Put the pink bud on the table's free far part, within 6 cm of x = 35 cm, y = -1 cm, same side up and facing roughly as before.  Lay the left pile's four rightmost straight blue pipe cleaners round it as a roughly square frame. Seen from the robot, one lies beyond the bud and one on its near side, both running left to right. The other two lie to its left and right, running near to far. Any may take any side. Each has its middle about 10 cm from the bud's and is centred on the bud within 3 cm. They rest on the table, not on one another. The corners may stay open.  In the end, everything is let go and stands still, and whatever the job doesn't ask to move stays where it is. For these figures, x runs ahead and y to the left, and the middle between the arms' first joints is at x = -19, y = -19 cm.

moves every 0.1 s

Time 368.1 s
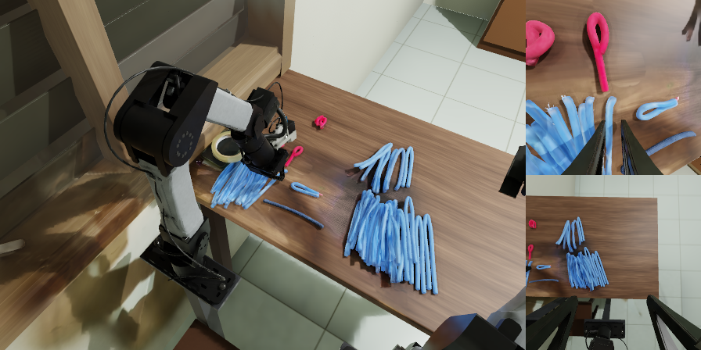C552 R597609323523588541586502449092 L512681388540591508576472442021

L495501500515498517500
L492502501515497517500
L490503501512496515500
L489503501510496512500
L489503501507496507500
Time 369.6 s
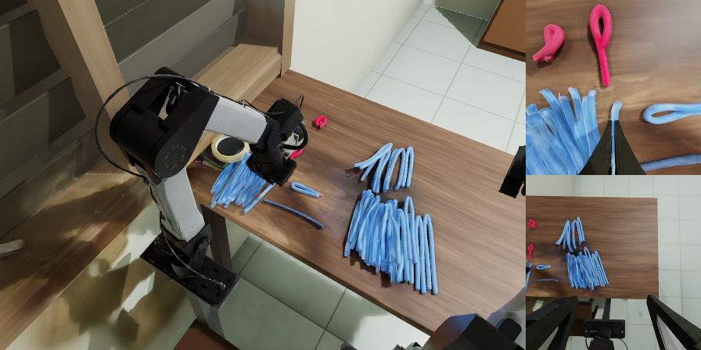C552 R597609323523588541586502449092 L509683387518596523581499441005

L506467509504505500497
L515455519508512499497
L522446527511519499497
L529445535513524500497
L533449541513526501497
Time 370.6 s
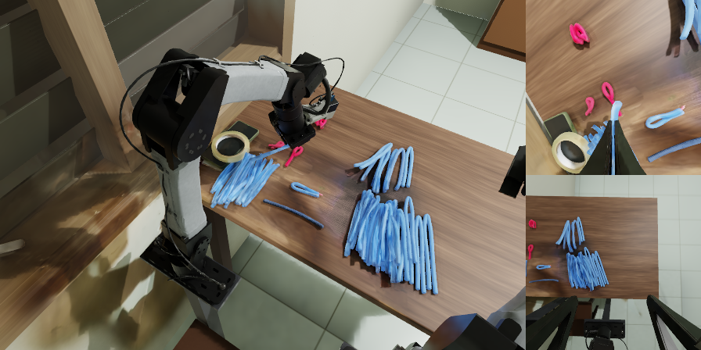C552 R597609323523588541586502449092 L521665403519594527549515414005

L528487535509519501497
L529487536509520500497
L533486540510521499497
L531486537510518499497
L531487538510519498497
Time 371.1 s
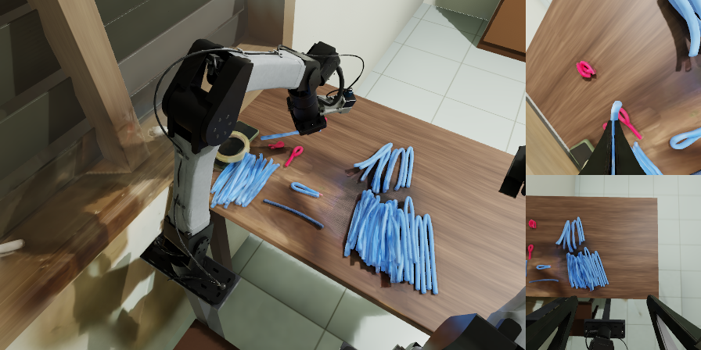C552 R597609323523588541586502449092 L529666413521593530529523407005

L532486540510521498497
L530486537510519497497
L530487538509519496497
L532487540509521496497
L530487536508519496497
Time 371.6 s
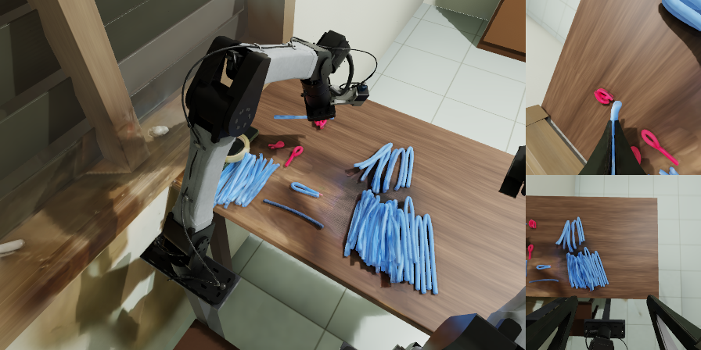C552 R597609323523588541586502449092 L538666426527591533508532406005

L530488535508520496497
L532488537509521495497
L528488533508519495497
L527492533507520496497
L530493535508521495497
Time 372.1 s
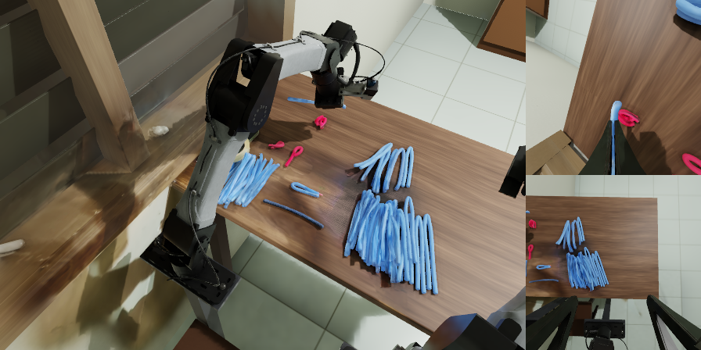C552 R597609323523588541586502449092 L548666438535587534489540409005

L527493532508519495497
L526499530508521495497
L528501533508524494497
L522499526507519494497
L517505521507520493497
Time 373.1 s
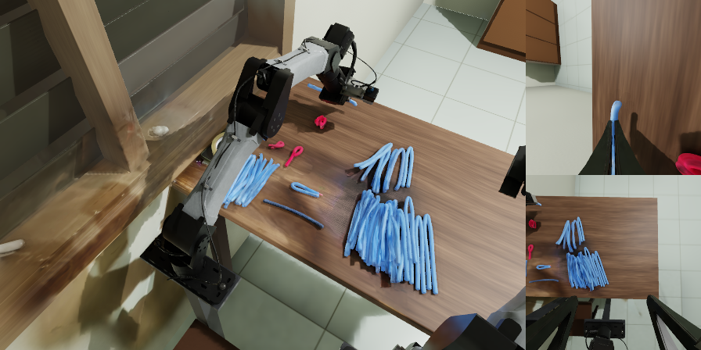C552 R597609323523588541586502449092 L558677453551582527459551425005

L508500509504508494497
L506500508503506494497
L505499507503504494497
L503505504500504496497
L501508502499503497497
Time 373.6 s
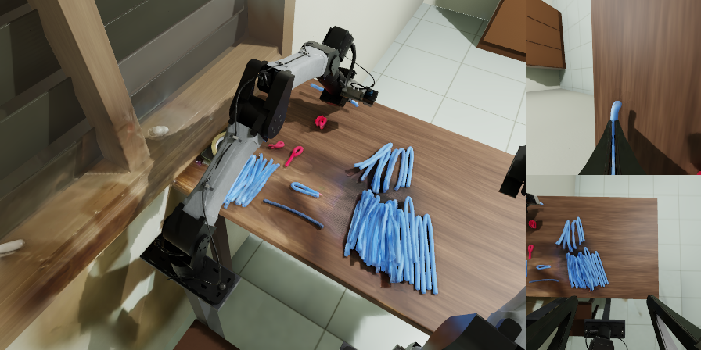C552 R597609323523588541586502449092 L560678454554579528458555428005

L501507503499503497497
L501509503499503497497
L501511503499503497497
L501511503499503497497
L500510502499503497497
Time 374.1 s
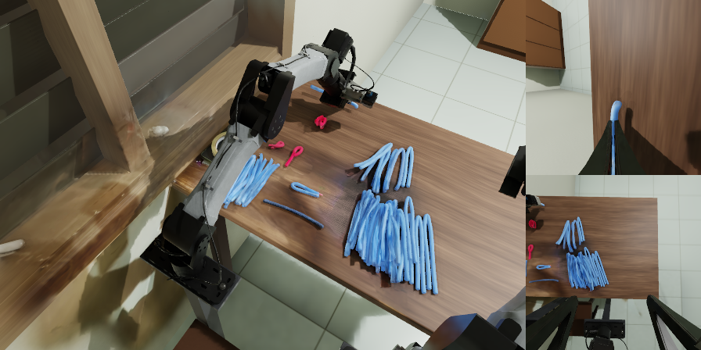C552 R597609323523588541586502449092 L560680454554579528458555428005

L500508502499503497524
L500506502499503497524
L501504502500503497516
L500504503500503497500
L500503502499503497500
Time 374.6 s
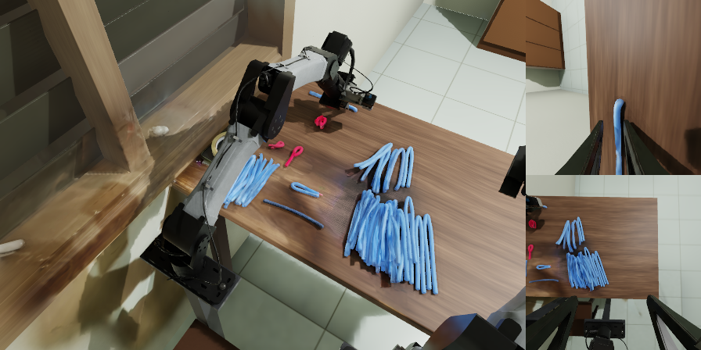C552 R597609323523588541586502449092 L560682454555579528457555428027

L500501502499502497500
L501501502
L503498502
L503498501
L502498501
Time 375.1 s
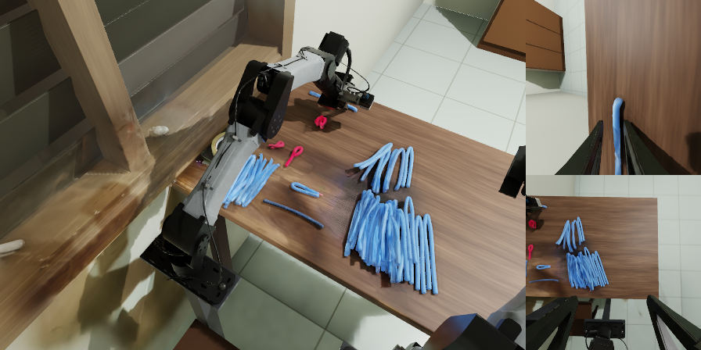C552 R597609323523588541586502449092 L560682455557578526457555428027

L502498501
L502498501
L501499501
hold
hold
L501490500
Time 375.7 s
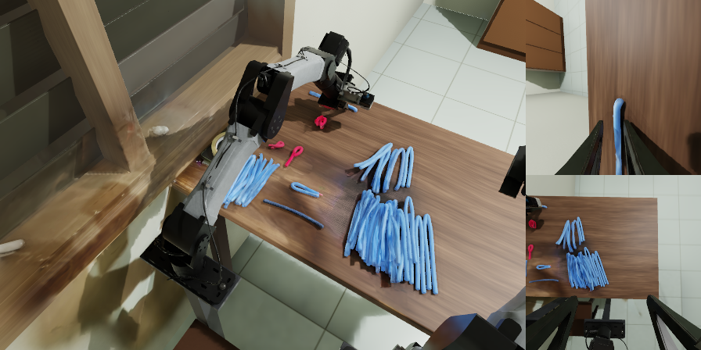C552 R597609323523588541586502449092 L560682455557578526458555428027

L501481500
L501465500502500499500
L501453501504500498500
L497450496503500498493
L494444493504500498493
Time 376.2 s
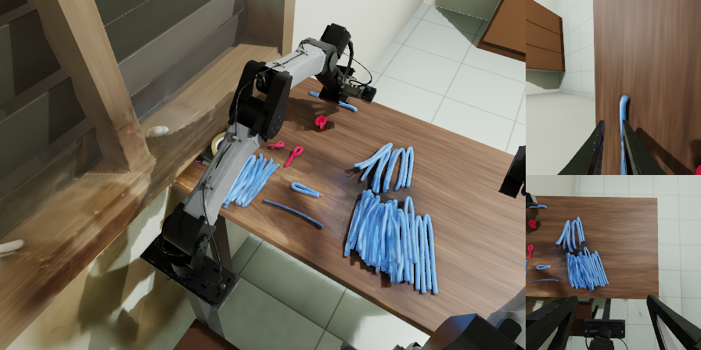C552 R597609323523588541586502449092 L559677454556579525457553427023

L485442484501495499500
L478441476498490501500
L471453469494483503500
L467467466491479505500
L474481476492482505500
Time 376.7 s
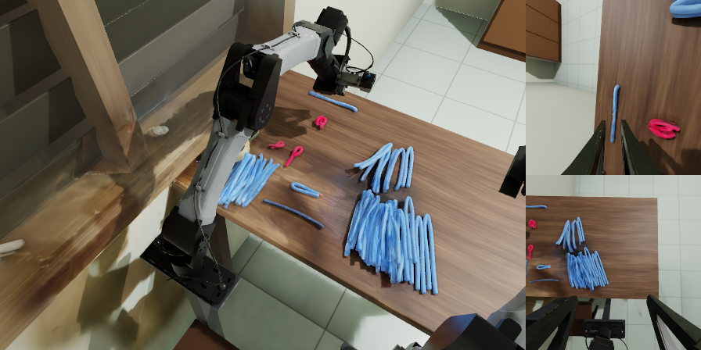C552 R597609323523588541586502449092 L551663445551582526466547419021

L475487475491482505500
L473490469490480505500
L478488473492484504500
L478482472493482503500
L473483468491480502500
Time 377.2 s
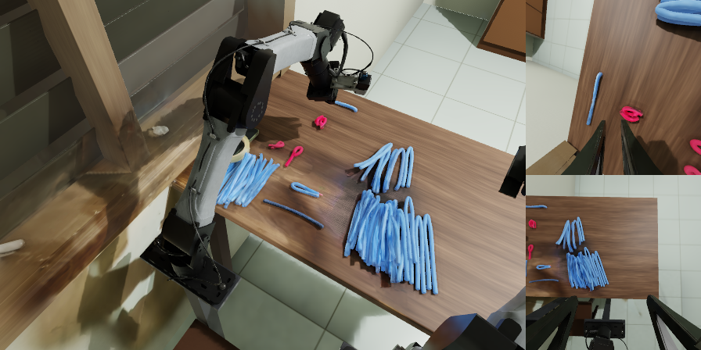C552 R597609323523588541586502449092 L543663436541588524480534408021

L477485472493484502500
L477485472492483502500
L473487468490481502500
L477489472492484502500
L476487472492483500500
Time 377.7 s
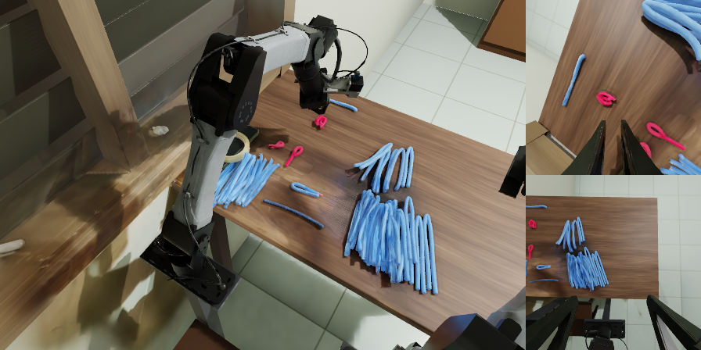C552 R597609323523588541586502449092 L536662426534592519498521402021

L472488468490480500500
L476489473492484501500
L475488472492483499500
L470490468490480499500
L474491474492484499500
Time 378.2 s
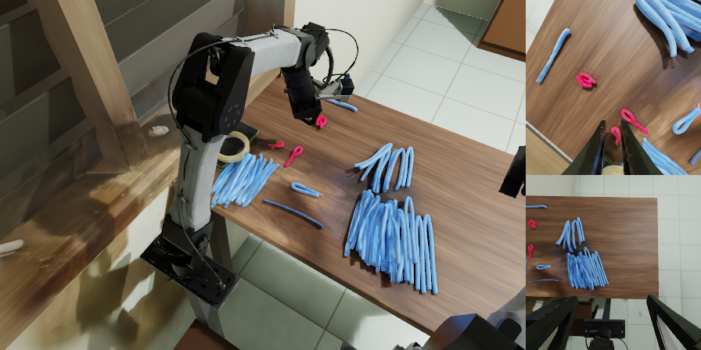C552 R597609323523588541586502449092 L528662416530594513517508402021

L474489474491482497500
L471491468489480496500
L476492472491484497500
L475490471491483496500
L473493466489481495500
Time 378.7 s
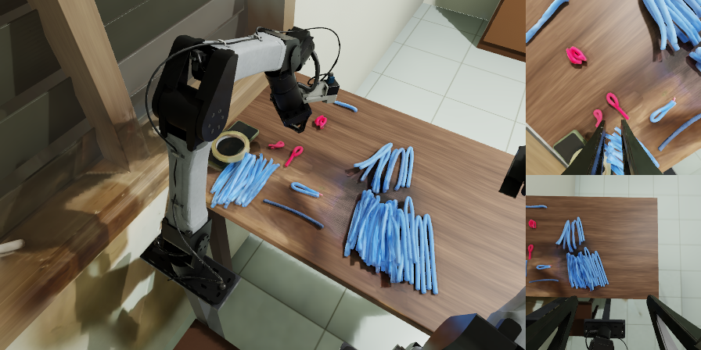C552 R597609323523588541586502449092 L521660407531595508536496407021

L476494471491484496500
L476493470490483494500
L474494465489481493500
L478495471491485494500
L479496470491484493500
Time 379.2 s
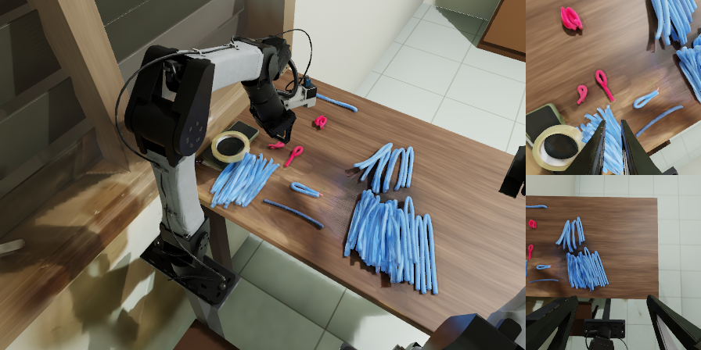C552 R597609323523588541586502449092 L512659398536593504553483417021

L476500465489482492500
L479500471491485494500
L482503474492484492500
L482509473492483491500
L483510473492485493500
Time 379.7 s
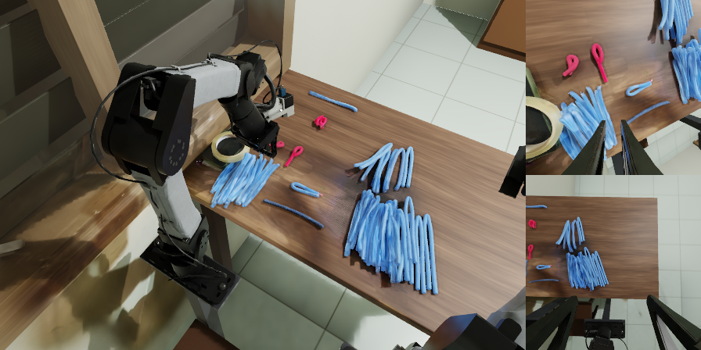C552 R597609323523588541586502449092 L505662389543590501567469432021

L489512480494489494500
L493514486496491495500
L493517485495492496500
L493514486496493497500
L495510489498495497500
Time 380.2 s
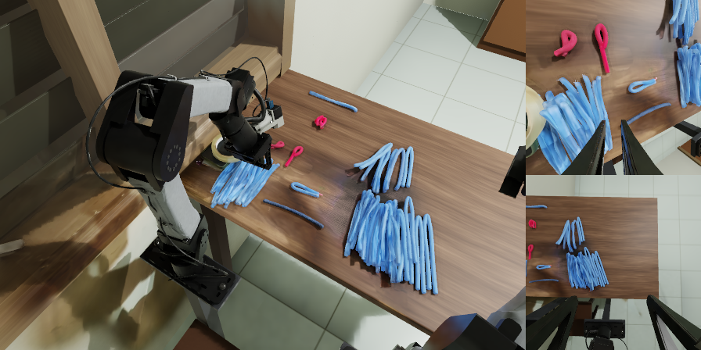C552 R597609323523588541586502449092 L503668386547588501571463440021

L496508491499497498500
L497508492
L497509492
L496510491
L496512490498498500500
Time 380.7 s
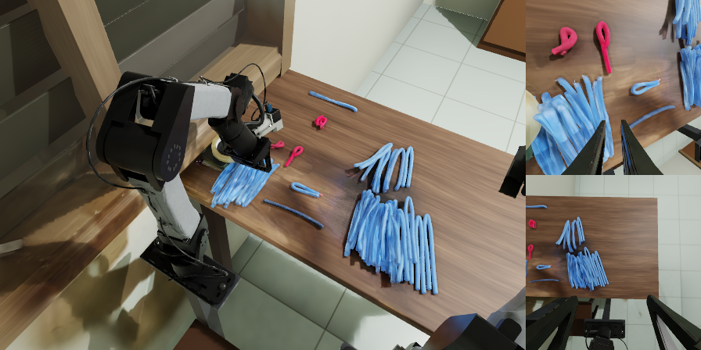C552 R597609323523588541586502449092 L503671387548587503571463440021

L496510491497498500500
L496508490497498500500
L496505491497498500500
L496504491
L496504492
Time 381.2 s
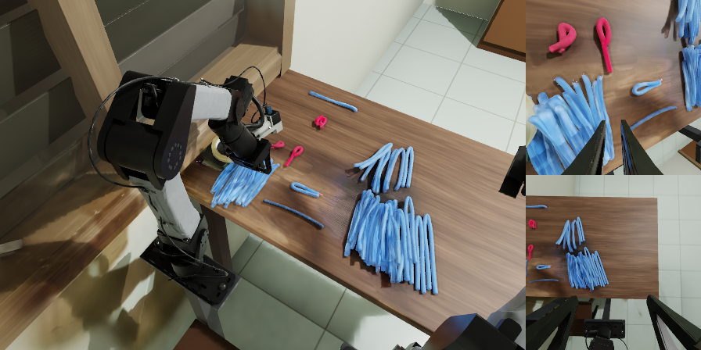C552 R597609323523588541586502449092 L503672386548587502571462441021

L496504492
L497502493
L498500496
L499498499
L500497500
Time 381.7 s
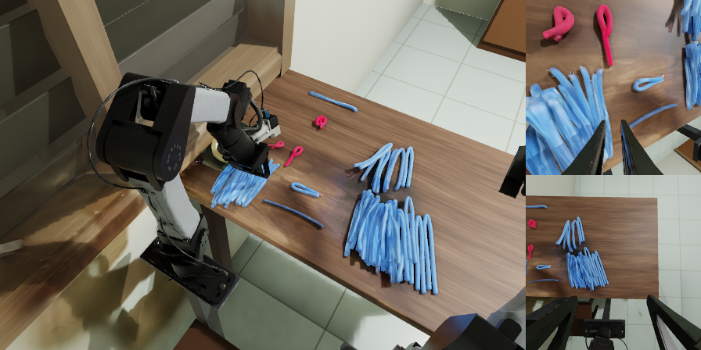C552 R597609323523588541586502449092 L502673384548588501572461443021

hold
hold
hold
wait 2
L503504503500495500500
L506508506500490500500
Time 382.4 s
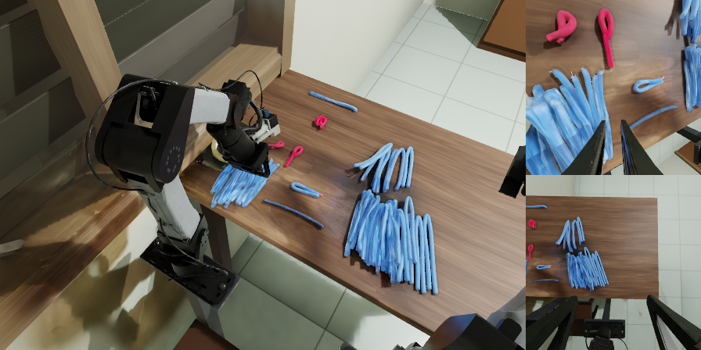C552 R597609323523588541586502449092 L502673385549587504573461445021

L508511507500486501500
L508511505498485502500
L504510504498487503500
L501510503498491503500
L499512501499495503500
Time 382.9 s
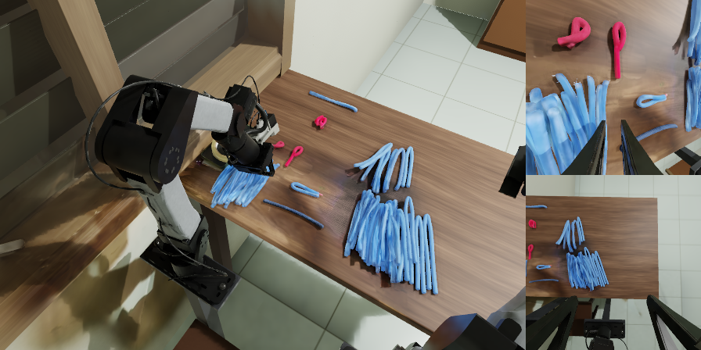C552 R597609323523588541586502449092 L505676388550586511580459456021

L499513500499498503500
L499513499499499504500
L499514499499500504500
L499514500499500504500
L499512499499501504500
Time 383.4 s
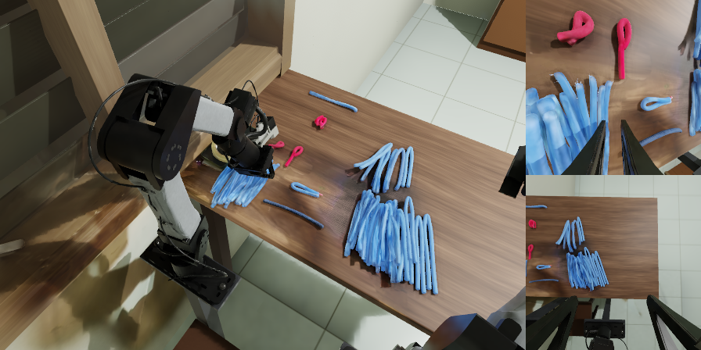C552 R597609323523588541586502449092 L505678388550586512581459457021

L499510499499501504500
L499508500500501503500
L499507500500500503500
L499507499500500504500
L499507499499500504500
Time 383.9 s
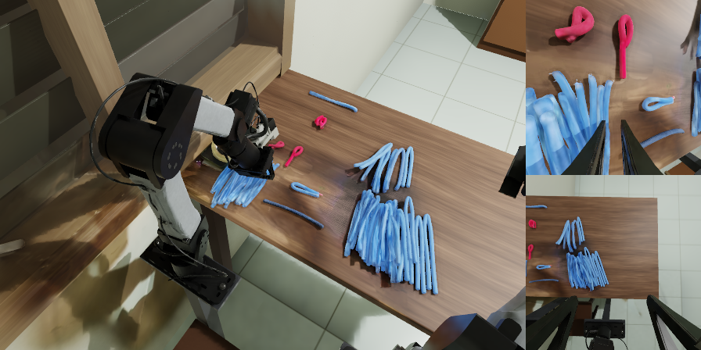C552 R597609323523588541586502449092 L505679388549587511581460457021

L499506500500500503500
L499505500
L499503500
L499503499
L499503499
L499502499
L500502499
L500502499
L500502499
L500502499
L500502499
L500502499
L500502499
L500501498502501505500
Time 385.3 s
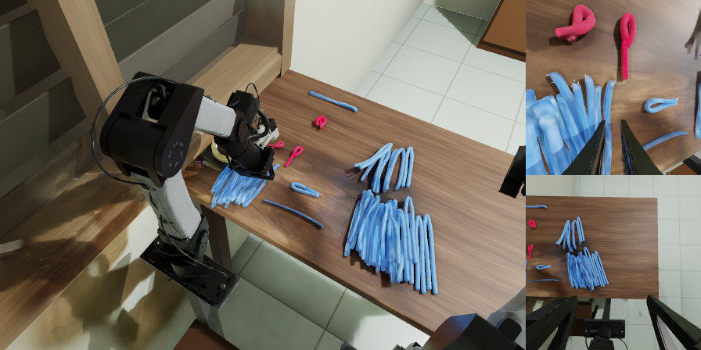C552 R597609323523588541586502449092 L505680388547587512582462457021

L501500498504501510500
L501501498507500515500
L499499500510498518500
L498500501511498519500
L497501502511497519500
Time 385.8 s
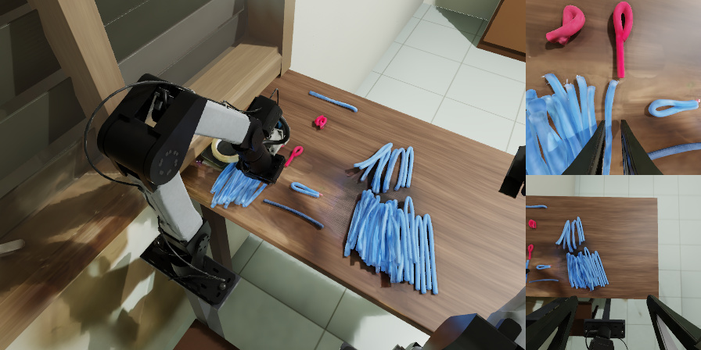C552 R597609323523588541586502449092 L507682387528593522586486451021

L496502502508497515500
L496503502506497511500
L496502503503497506500
L496502502501497503500
L497502502500497502479
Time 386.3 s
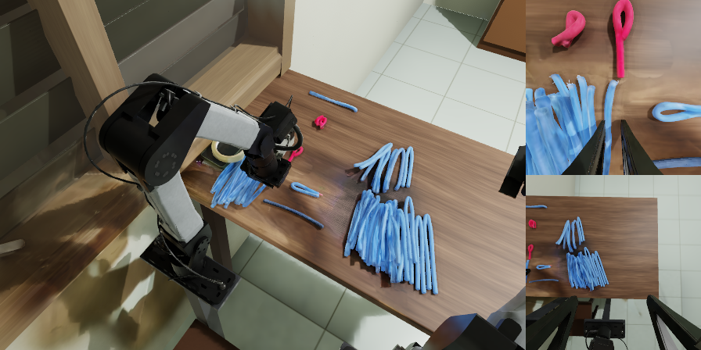C552 R597609323523588541586502449092 L507683387518594528587498451021

L497502502499498502479
L498501500499499501495
hold
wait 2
L499494499
L499487499
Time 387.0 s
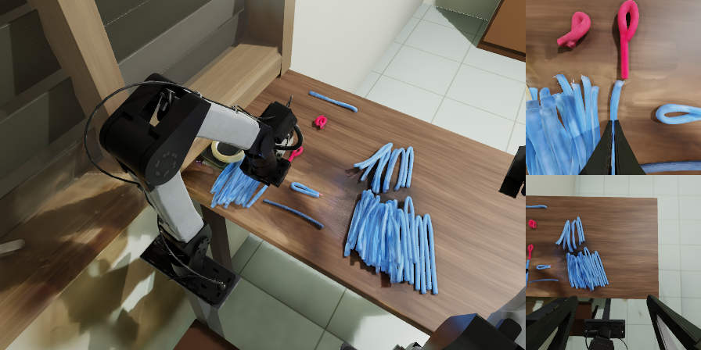C552 R597609323523588541586502449092 L506683388516594529588500452004

L503472503
L508458507500499497497
L522444519503499494497
L536434530505499491497
L543444534505500491497
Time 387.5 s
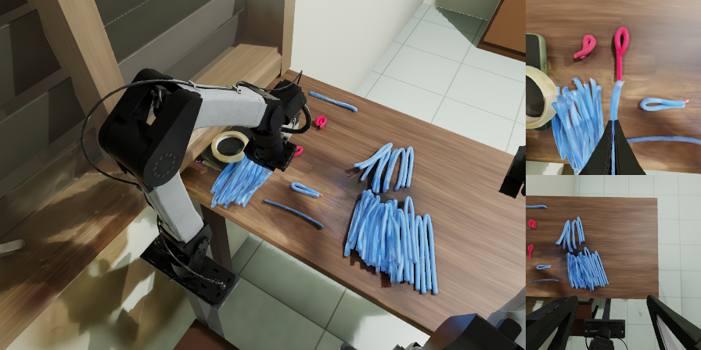C552 R597609323523588541586502449092 L509670390513596525588500452004

L544462531503500492497
L541476527501499494497
L529481519501499495497
L531481521501499494497
L534483523501499494497
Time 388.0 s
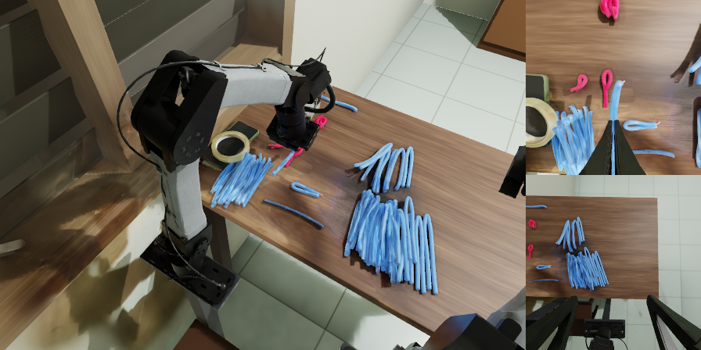C552 R597609323523588541586502449092 L522665399515595526588499452004

L542484528501499494497
L531485519500500495497
L532485520500500494497
L535484523501500494497
L543484527501500493497
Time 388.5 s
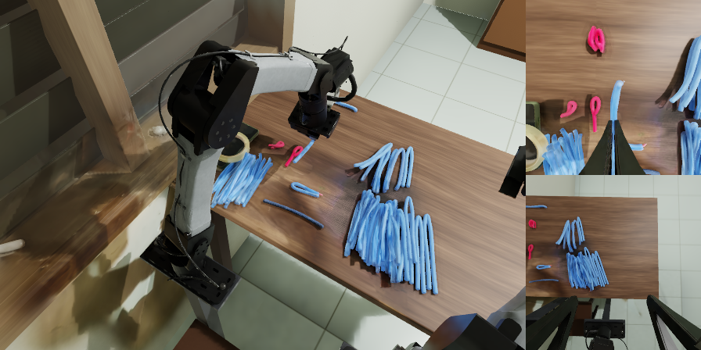C552 R597609323523588541586502449092 L535665408516595525588497452004

L532485518500500494497
L532485519500500494497
L535484522500499494497
L543485527500500493497
L532487518500500494497
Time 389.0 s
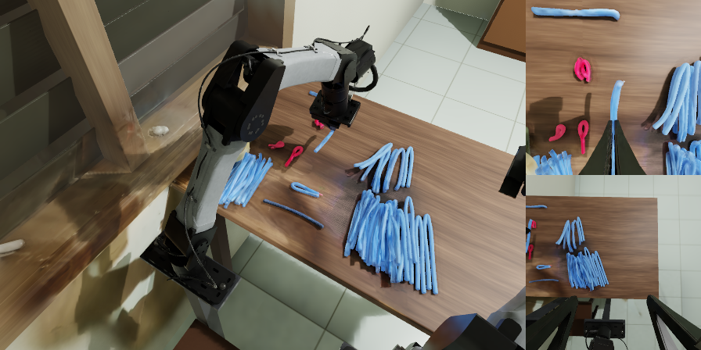C552 R597609323523588541586502449092 L547666417518595525588496453004

L531489519500500493497
L533489521499500494497
L540492527500500493497
L530492518500500494497
L527499517500500493497
